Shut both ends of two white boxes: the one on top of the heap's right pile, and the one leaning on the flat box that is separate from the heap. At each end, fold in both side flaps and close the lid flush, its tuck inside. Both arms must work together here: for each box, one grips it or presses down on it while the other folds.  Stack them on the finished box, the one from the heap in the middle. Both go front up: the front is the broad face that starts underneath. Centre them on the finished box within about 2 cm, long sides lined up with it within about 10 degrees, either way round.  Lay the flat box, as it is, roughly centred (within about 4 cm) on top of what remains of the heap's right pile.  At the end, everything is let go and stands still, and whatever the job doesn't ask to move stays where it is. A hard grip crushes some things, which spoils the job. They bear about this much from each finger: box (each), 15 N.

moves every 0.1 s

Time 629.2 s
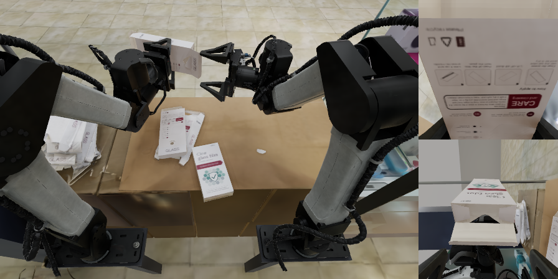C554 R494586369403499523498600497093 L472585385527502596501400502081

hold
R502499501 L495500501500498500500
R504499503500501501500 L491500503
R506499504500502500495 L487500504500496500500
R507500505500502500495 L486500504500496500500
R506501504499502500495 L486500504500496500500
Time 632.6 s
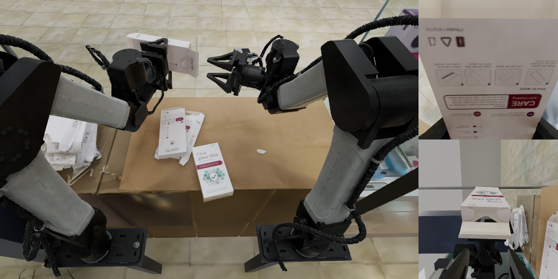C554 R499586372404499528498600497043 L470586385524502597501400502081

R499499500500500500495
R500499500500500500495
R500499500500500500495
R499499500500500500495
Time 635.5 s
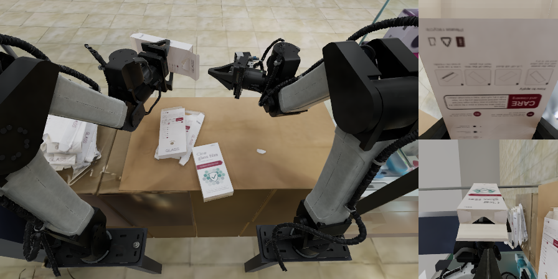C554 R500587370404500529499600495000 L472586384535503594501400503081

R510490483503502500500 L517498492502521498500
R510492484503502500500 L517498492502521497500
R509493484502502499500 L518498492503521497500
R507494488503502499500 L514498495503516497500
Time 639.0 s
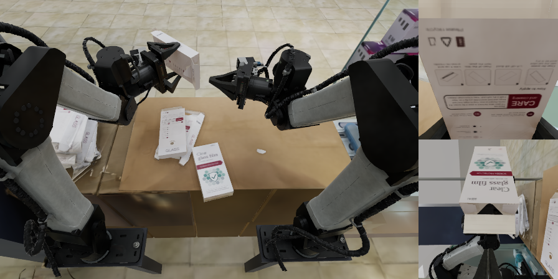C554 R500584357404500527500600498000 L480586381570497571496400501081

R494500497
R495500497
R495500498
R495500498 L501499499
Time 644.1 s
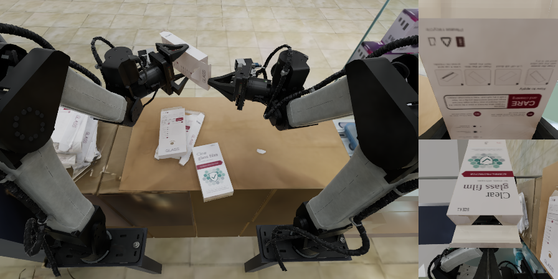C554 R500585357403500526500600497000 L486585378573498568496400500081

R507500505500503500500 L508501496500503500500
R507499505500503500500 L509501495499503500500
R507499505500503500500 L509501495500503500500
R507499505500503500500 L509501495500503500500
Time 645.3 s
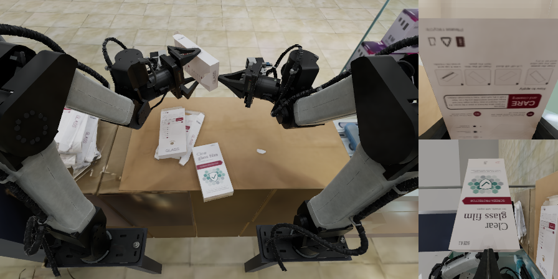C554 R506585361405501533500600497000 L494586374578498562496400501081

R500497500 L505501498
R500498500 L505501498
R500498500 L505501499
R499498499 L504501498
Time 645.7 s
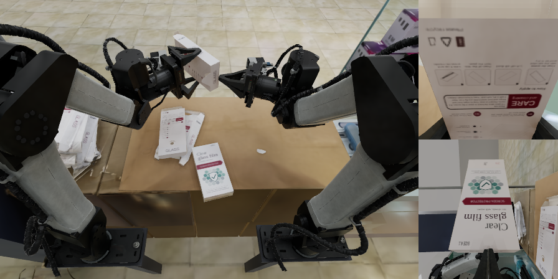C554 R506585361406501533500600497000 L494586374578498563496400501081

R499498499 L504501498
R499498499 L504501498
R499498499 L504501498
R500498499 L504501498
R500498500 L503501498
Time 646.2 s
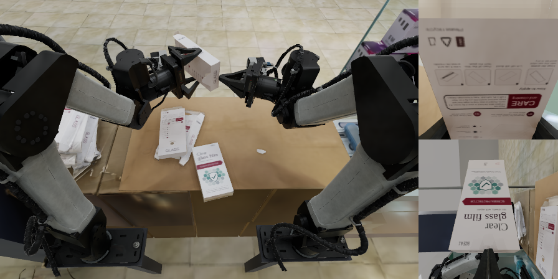C554 R507585361406501533500600497000 L494586374578498563496400501081

R500498500 L503501498
R500498500 L503501498
R500498500 L503501498
R500498500 L503501498
L503501498
R500498500 L502501498
R500498500 L502501499
L502501498
L502500499
L502500499
L502500499
R508498490500503500500 L502500499
R515499480500505500500 L502500499
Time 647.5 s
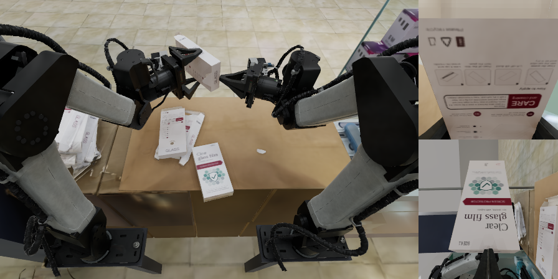C554 R507586361406501534500600496000 L494586374578498563496400502081

R522499477500507500500
R524498478501506500500 L495500504
R518499502500502500522 L487497515502500500500
R511501522498498500522 L485494520502504499500
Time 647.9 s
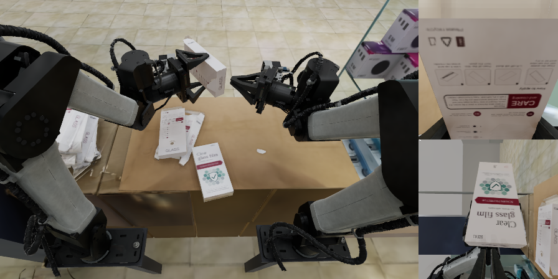C554 R514583357410499543499600500014 L499586371584499555497400503081

R503503524497495500516 L486494520502504499500
R499504530497493500524 L487502520500507500500
R496507530496491500523 L489511518497510501500
R496509524495491500512 L489513517496507501500
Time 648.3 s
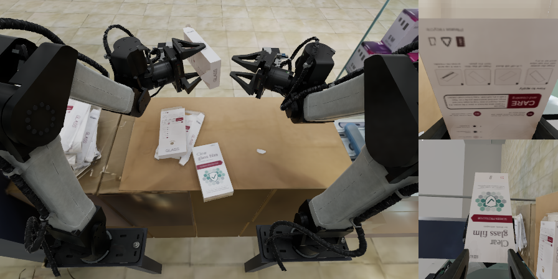C554 R514580368409498542499600503044 L497582374589497545497400499081

R493510526495491500523 L486512517496508501500
R490512527494490500523 L485512515496510501500
R490514523493490500513 L485512516496508501500
R486517524492490500524 L481514515496509501500
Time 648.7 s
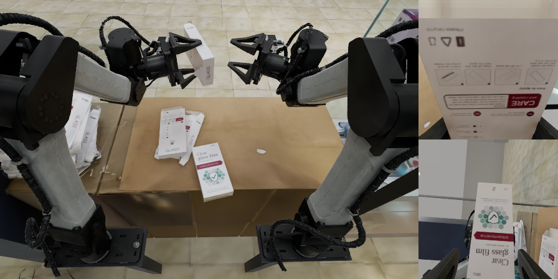C554 R513578379408496540499600507072 L494581376594497534497400499081

R480519524491489499523 L480515513495511501500
R481519519490489499512 L482515513495508501500
R478521517490489499505 L485515511495503500500
R478523514490490499505 L490515509495500500500
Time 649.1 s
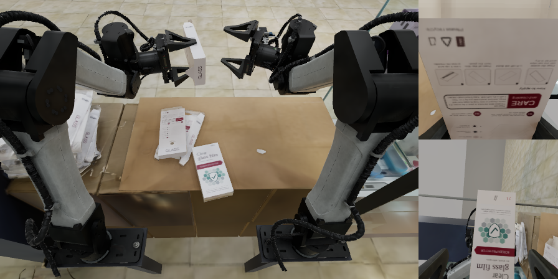C554 R508577387407496536499600507092 L491582376597498523498400500081

R476524516490490499500 L492514511495497500500
R482525509490491499500 L492514513496496500500
R485524507490493499500 L491514514496495500500
R487523506490493499500 L492512514496495500500
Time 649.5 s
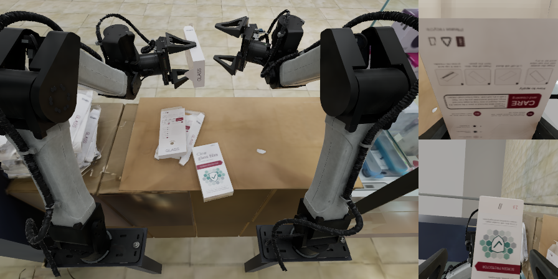C554 R503578391405496532498600507093 L491584377597499522498400503081

R485522507490493499500 L493506510498496500500
R485523505490493499500 L497500506500497500500
R487524504490494499500 L499499504
R488525504490494499500 L500500503
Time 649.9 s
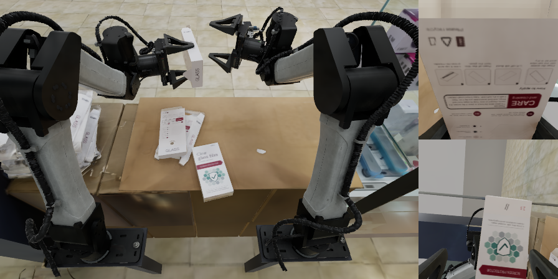C554 R499578392405496530498600508093 L490585379597499524498400504081

R489524505490495499500 L500500503
R489524505490495499500
R491524504489495498500
R493524504489496498500
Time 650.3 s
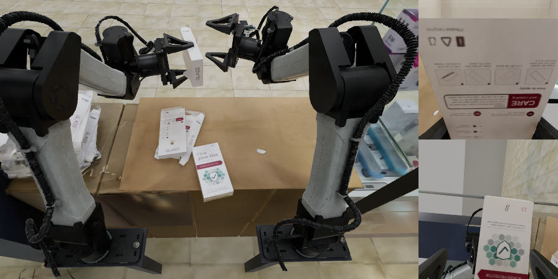C554 R497578393404496528498600507093 L489585379597499526498400504081

R496524503489496498500
R497524502490496499500
R497524502491496499500
R496524501491496499500
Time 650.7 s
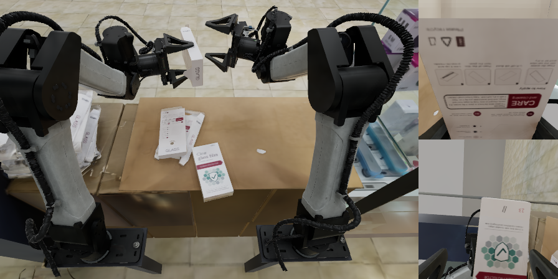C554 R497579394404497528498600506093 L489585379597499526498400504081

R497521500492497499500
R498512498494497499500
R498504496497497500500
R498500496
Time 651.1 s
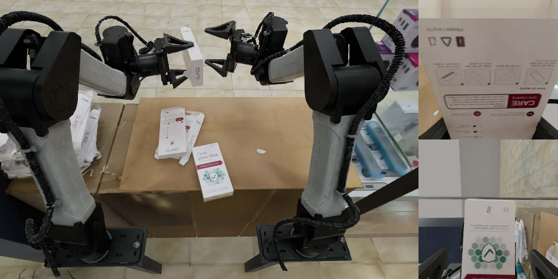C554 R497584395404500527499600499093 L489585379597499526498400504081

R499499497
hold
hold
hold
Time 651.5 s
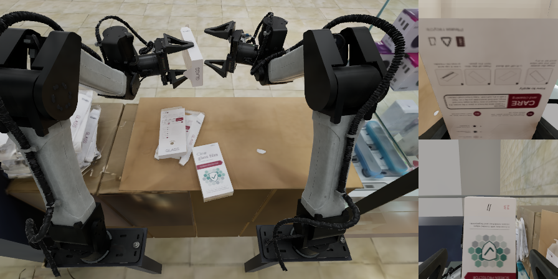C554 R496584394403500525499600498093 L489585379597499526498400503081

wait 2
R498501500
R496502499500499500500
R492502497
R488501495500498500500
R486500494501497500500
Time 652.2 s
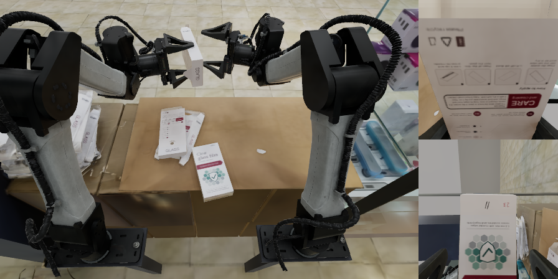C554 R493585393403500523499600497093 L489585379597499526498400503081

R486500493
R488500494501497500500
R488500494
R488500494501498500500
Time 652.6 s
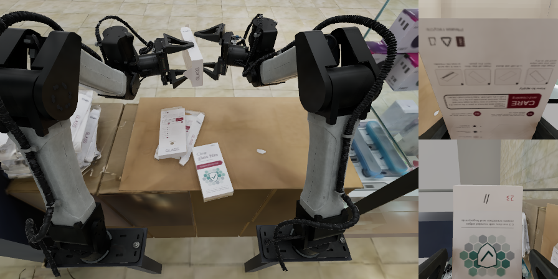C554 R489585390402500520499600497093 L489585379597499526498400503081

R488500493501497500500
R489500494
R491500495
R494500497501499500500
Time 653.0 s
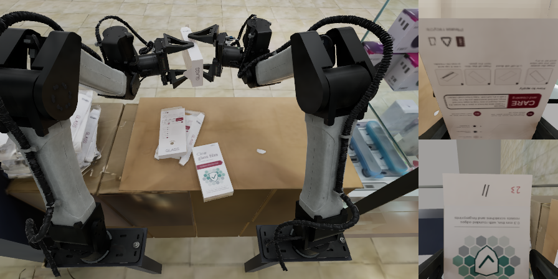C554 R485585388401500516499600497093 L489585379597499526498400503081

R497500499
hold
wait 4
R500500501501501500495
R500499501501501500495
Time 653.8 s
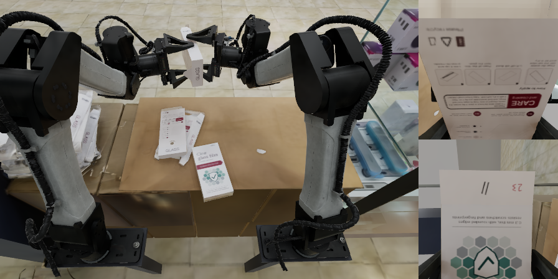C554 R484585387401500516499600497091 L489585379597499526498400503081

R500499501501500500495
R500500501501500500495
R500500501501500500495
R500499501501501500495
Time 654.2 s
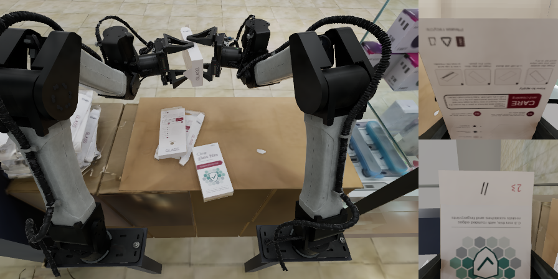C554 R484585387401500516499600497084 L489585379597499526498400504081

R500498500501500500495
R500499500501500500495
R500499500501500500495 L500498499500500500514
R500499500501500500495 L500498499500500500508
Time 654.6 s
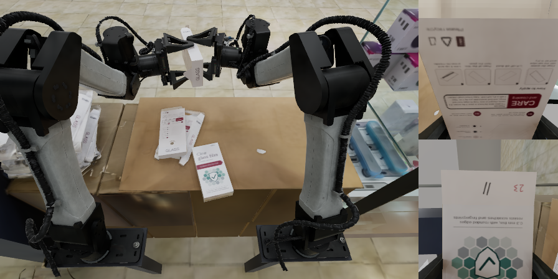C554 R484585387401500516499600497081 L489586379597499526498400504086

R500499500500500500495 L499498500500500500508
R500499500500500500508 L497499501
L489499504500497500500
L481499508500495500500
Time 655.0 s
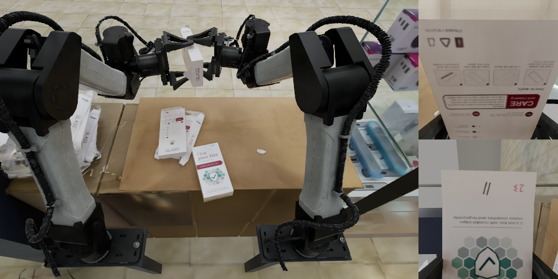C554 R484585387401500516500600498081 L489585380596499526498400504093

L467500513500491500500
L458500516500489500500
L465500513500491500500
L465501511500492500500
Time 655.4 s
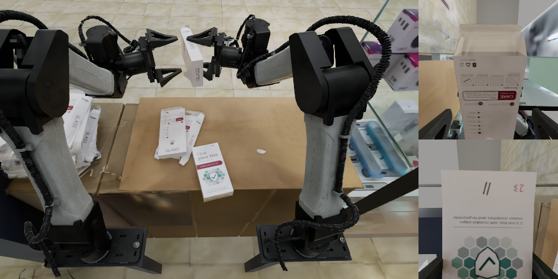C554 R484585387401500516500600498081 L478585384593499536498400503093

L465501510499491500500
L467501510500492500500
R500499500522500496500 L469500505500494500495
R500499500544500492500 L475498498501497500495
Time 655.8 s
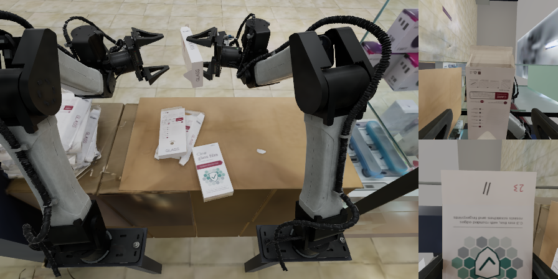C554 R484585387401500516501600507081 L468585387590499543498400503090

R500500500562500489500 L476497494501499500495
R500500499571500488500 L476495491502500500495
R500500499576500487500 L476494489502500500495
R500500499578500486500 L478492487503501500495
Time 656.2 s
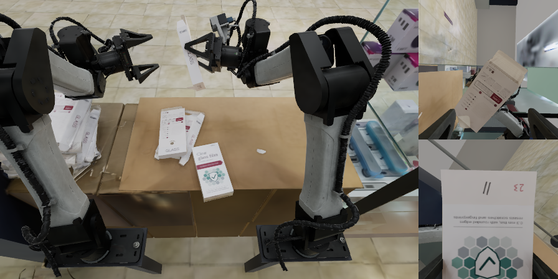C554 R484584387401501515510580559081 L461585387589499545498400503084

R500500499580500486500 L481490484503501500495
R500500499580500486500 L484488482503501501495
R500500499580500486500 L489485480504501501495
R500500499580500486500 L493480478505501501495
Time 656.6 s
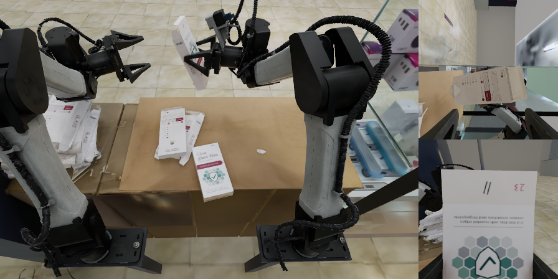C554 R484585387401502516516504599081 L455584385589499546498400501077

R500500499580500486500 L499474476508501502495
R500500499580500486500 L502470475509501502495
R500500499580500486500 L505470475509501502495
R500500499579500486500 L506471475509500502495
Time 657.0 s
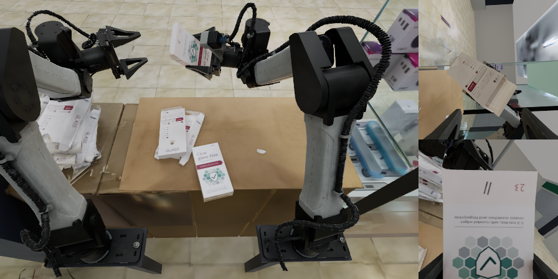C554 R484585386401502517511432572081 L455578381589497545499400495070

R500500499579500486500 L509477477507500502495
R500500499579500486500 L511483479505500501495
R500500499557500490500 L514491484503500501495
R500500499535500494500 L516499487500500500495
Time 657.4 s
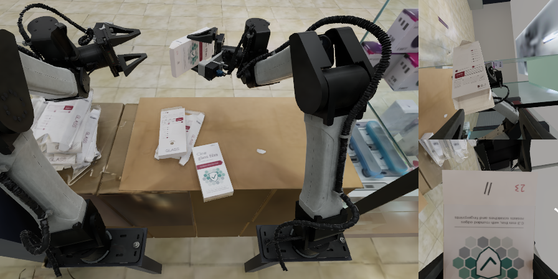C554 R484586387402501518501401512081 L458574377590496544501400490063

R500500499516500497500 L517505491498499499495
R500500499507500498500 L515508494497497499495
L511508496497497499495
L507504497498496499495
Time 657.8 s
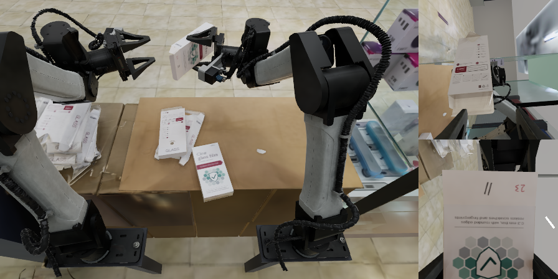C554 R484586387402501518499400501081 L462576376590497543500400492056

L505504498498496499495
L505506498497496499495
L506508497497497499495
L506509497496497499495
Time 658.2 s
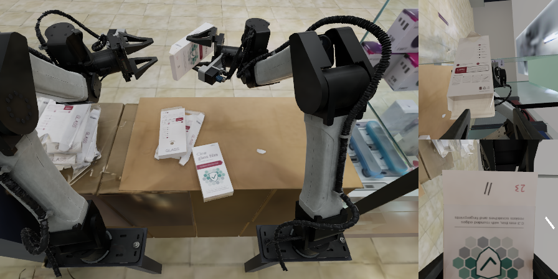C554 R484586387402501518499400500081 L464577376590497544500400493050

L506510498496497499495
L505511498496497499495
L504510498496497499495
R501498499 L502509498496498499495
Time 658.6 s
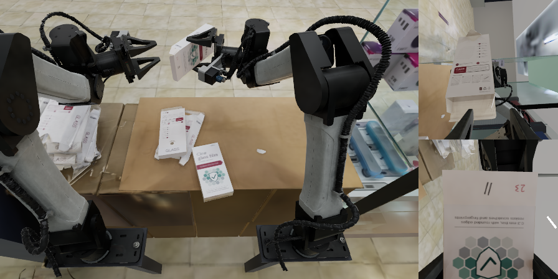C554 R484587387402502518498400502081 L466578376590497544499400494042

R500497499 L501508498497498499495
R500497499 L500508498497498500495
R500497499 L500508498497498500495
R501497500 L500508498497498499495
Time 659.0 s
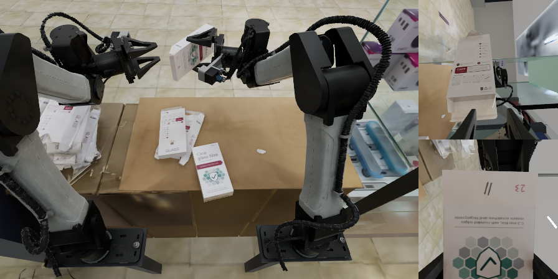C554 R484587387402502518498400503081 L466579376590497544499400495035

R500497500 L500507498497498499495
R500497499 L500503499498498500495
R500498499 L500499500500499500495
R500498500 L501498500500499500495
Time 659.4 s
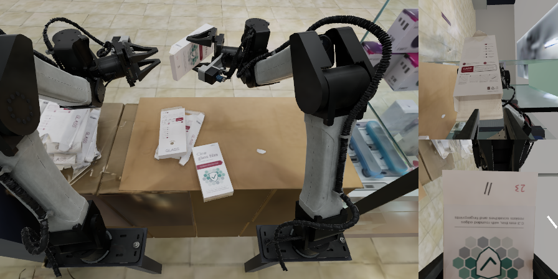C554 R484586387402502518498400503081 L466581376589498546499400498029

R500498500 L501497499501500500495
L500497499501500500495
L500497498501500500495
L500497499501500500495
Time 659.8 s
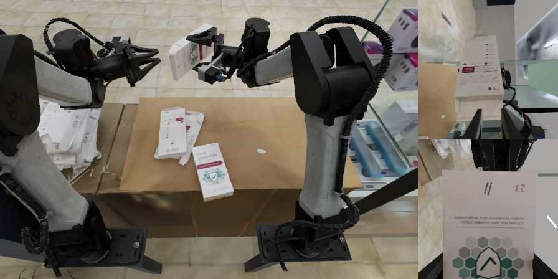C554 R484586387402502518498400503081 L466581376589498546499400498022

L500497499501500500495
L500496499501500500495
L500496499501500500495
L500496499501500500495
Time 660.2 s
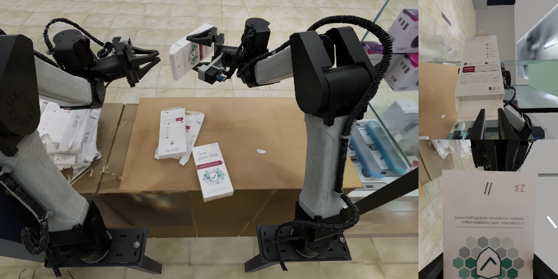C554 R484586387402502518498400503081 L466581376589498546499400498014

L500497499501500500495
L500498499501500500495
L500499500500500500495
L500499500500500500495
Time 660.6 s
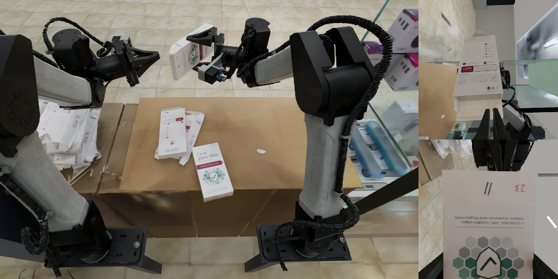C554 R484586387402502518498400503081 L466580376589498546499400498002

hold
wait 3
R500500500 L509500497500503500500
L516500495500505500500
L519500494500505500500
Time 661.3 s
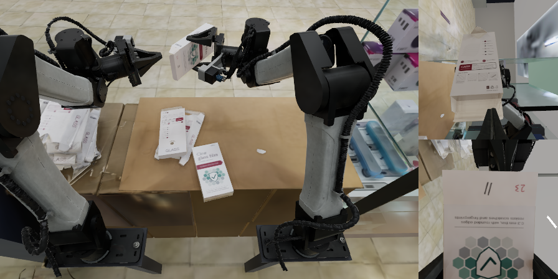C554 R484586387402502518498400503081 L468580375589498545499400497000

R501500500 L518501495500505500500
L514502496499504500500
L510502497499503500500
L509503498499503500500
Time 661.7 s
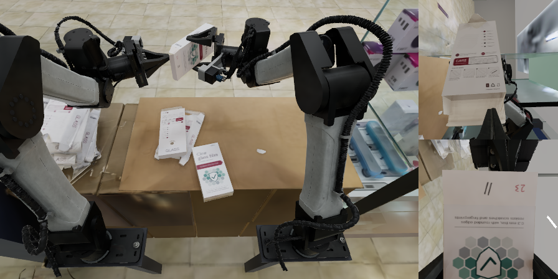C554 R484586387402502518498400502081 L473580374592498540499400497000

R502500501 L508503498
R502500501 L509503497499503500500
R502500501 L508503498
R503500501500501500500 L507503498
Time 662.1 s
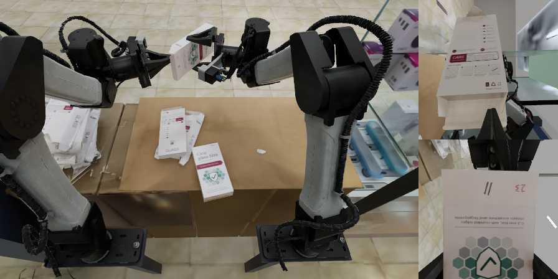C554 R484586387402502518498400502081 L476580373593498538499400497000

R503500502 L507503498499502500500
R502500501 L505503499
L503503500
L501503500
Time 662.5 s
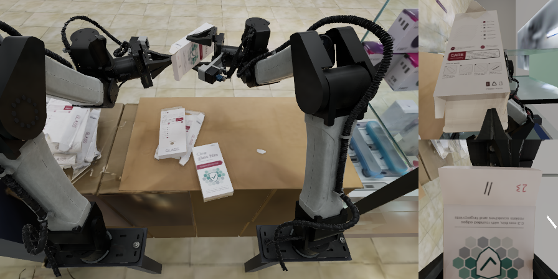C554 R484586387402502518498400502081 L477580372593498537499400497000

L501503500
L501503500
L501503500
L501503501
L500503500
L500503501
L500503501
L500502501
L500502501
L500503501
R502501501 L494502502500499500500
R503501502 L489501504500497500500
R506501504500502500500 L485498505501496500500
R510501506 L482496505501496500500
R511501506500503500500 L481487503504495500500
R511501506 L482479499506495500500
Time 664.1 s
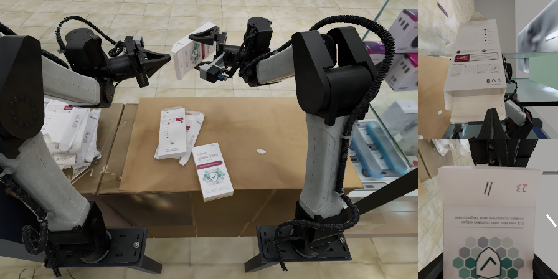C554 R486586388402502519498400502081 L474580373592498539499400497000

R503501501 L485469495509496501500
R496501497500499500500 L485459491512496501500
R490501493500497500500 L487460490512496501500
R487502491500496500500 L489466490511497501500
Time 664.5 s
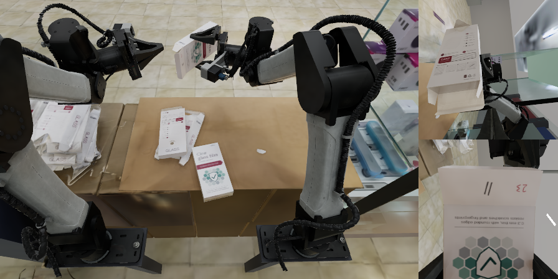C554 R486585388402502520499400502081 L470571372590495542500401488000

R484502489500496500500 L495478493507499501500
R482502488500495500500 L499486494505500501500
R486502490500496500500 L503495497502501500500
R490502493 L505501499500502500500
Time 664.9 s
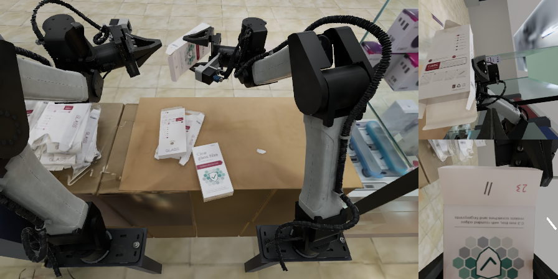C554 R482585385401502516498400502081 L470569371590494543500401486000

R497502497 L507508501498502500500
R500502499 L508513502496503500500
R501502500 L507514503496502500500
R502502501500500500500 L505517505495502500500
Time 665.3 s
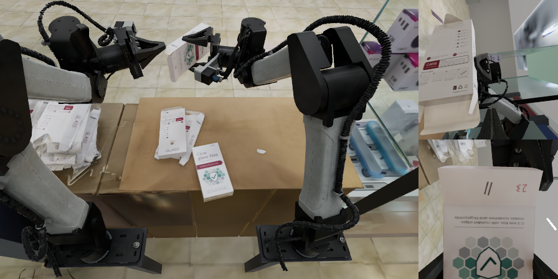C554 R481585385401502516498400502081 L472571371591495541500401488000

R503502501 L504516504495502500500
R503502501 L504516504495502500500
R502502501 L504515504496502500500
R503502501500500500500 L503514503496501500500
